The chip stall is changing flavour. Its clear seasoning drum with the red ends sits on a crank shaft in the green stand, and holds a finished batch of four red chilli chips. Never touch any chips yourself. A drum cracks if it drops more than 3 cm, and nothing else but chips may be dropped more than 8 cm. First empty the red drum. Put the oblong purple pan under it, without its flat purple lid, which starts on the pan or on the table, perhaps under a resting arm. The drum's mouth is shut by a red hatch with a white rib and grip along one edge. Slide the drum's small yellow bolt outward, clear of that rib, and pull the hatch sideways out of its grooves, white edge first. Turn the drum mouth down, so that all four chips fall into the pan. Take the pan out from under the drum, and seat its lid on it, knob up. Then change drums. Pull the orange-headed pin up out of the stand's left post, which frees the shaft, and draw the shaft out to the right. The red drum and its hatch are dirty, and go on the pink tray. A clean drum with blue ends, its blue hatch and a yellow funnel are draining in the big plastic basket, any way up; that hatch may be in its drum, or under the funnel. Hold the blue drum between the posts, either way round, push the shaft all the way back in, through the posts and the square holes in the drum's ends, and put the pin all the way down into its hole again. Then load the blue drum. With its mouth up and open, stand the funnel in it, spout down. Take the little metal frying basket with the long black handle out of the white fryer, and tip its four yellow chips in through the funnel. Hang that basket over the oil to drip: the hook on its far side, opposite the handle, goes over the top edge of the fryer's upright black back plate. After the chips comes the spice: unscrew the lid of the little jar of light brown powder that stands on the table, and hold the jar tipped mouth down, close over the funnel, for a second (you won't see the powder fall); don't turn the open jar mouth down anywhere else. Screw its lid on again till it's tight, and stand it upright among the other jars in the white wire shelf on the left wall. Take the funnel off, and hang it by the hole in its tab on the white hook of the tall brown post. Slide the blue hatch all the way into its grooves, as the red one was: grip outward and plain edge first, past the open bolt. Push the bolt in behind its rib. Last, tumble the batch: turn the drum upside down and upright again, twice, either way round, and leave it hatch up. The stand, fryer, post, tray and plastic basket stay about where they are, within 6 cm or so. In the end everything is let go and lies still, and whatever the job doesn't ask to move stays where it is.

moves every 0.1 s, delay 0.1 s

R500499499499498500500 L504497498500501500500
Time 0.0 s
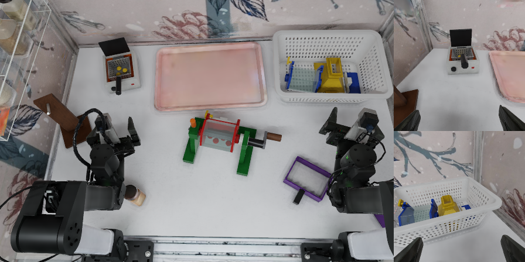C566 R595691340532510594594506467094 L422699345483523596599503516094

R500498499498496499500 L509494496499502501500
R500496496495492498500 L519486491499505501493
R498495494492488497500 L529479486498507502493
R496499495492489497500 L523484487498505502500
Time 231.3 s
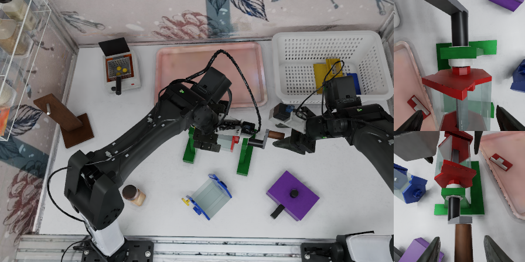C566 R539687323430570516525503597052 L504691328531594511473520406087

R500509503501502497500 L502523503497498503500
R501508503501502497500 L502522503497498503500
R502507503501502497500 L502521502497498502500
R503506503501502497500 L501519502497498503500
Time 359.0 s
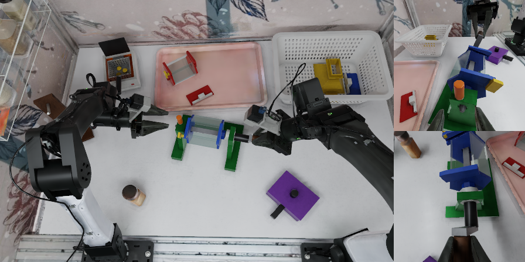C566 R525688321431572510524510597020 L467689339597524502501501400035

R504498521510500500490
R504498521510500500490
R504498521510500500490
R504498521511500500490
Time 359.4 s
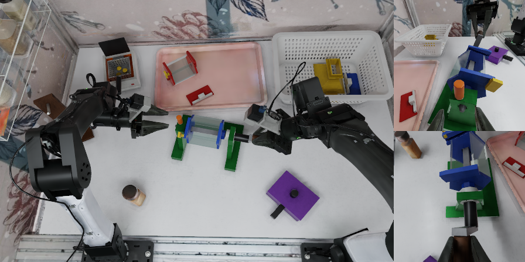C566 R525688321431572510524510597020 L467689339597524502501501400035

R504498518511500500490
R503498515511500500490
R503498514511500500490
R503498514511500500490
R503498513511500500490
R503498513511500500490
R503499513511500500490
R503498513511500500490
R503498513511500501490
R503498513511500500490
R503498513511500500490
R503498513511500500490
R503498513511500500490
R503498513511500500490
R503498513511500500490
R503498513511500500490
R503498513510500500490
R503498513511500500490
R503498514511500500490
R503498515511500500490
R504498519511500500490
R505498522511500500490
R505498525511500500490
R505498527511500500490
R506498528511500500490
R506498528512500500490
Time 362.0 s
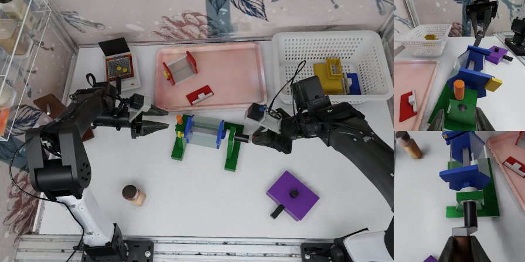C566 R525688321431572509524512596020 L467689339597524502501501400035

R505499526512500500490
R505499524512500500490
R504499522512500500490
R504499522512500500490
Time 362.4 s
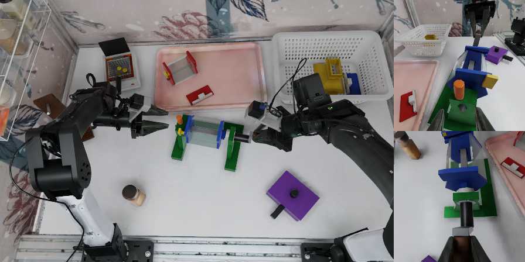C566 R526688323431572509524511596020 L467689339597524502501501400035

R504499520512500500490
R504499518512500500490
R503499515512500500490
R503500512512500500490
R502500510511500500490
R502500510511500500490
R502500508510500500490
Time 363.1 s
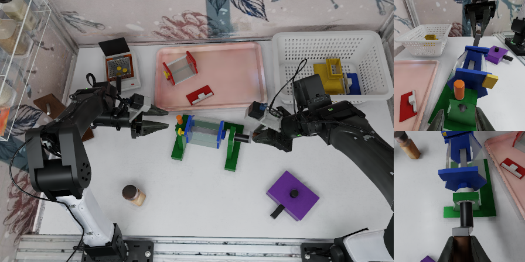C566 R526688323431572510524509597020 L467689339597524502501501400035

R502500507509500500490
R502500507509500500490
R502500507508500501490
R502500507508500501490
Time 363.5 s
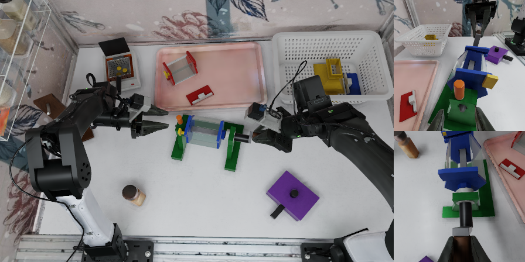C566 R526688323431572512524507597020 L467689339597524502501501400035

R502500507507500501490
R502500507507500501490
R502500508507500501490
R502500508507500501490
R502500508507500501490
R502500508507500501490
R502500508507500501490
R502499508507500501490
R502499508507500501490
R502500508507500501490
R502500507507500500531
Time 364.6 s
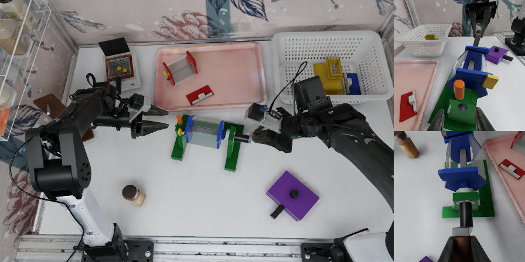C566 R526688322431572512524507597019 L467689339597524502501501400035

R502500508507500501531
R504501507506500500521
R513506506503503497500
R516508504501504496500
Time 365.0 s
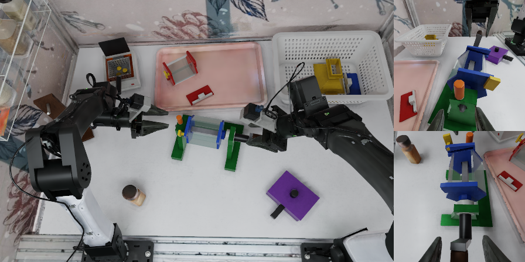C566 R522686323428568513520502598049 L467689339597524502501501400035

R517509504500504496500
R521507502500504495500
R524504502500504495500
R533496501500505495500
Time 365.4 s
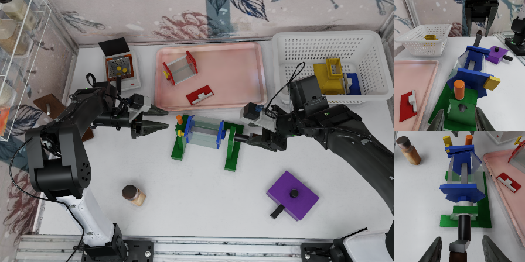C566 R521685324427567514520501598049 L467689339597524502501501400035

R540487499500505495500
R547478508500510494500
R549471514501513494500
R548475522499517493507
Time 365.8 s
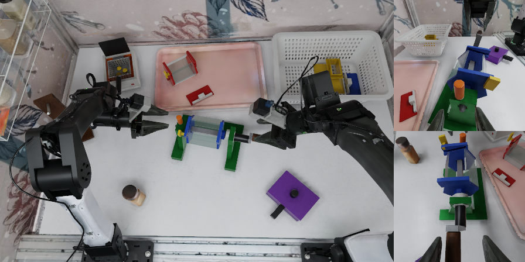C566 R528681325428568516524502597049 L467689339597524502501501400035

R548482525497520492507
R544490524496520491500
R546498528494523490500
R549505531492525489500
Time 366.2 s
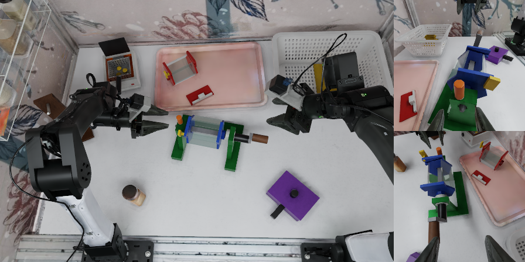C566 R536671333431567527537500593055 L467689339597524502501501400035

R548507529493524490500
R550510530493525490506
R552513530493526490506
R551514529494525491500
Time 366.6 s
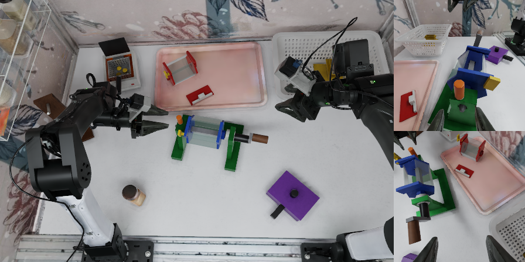C566 R543670341438570534550502586058 L467689339597524502501501400035

R553519530494526491500
R555521531495526491500
R554520532496526491500
R556520534496526491500
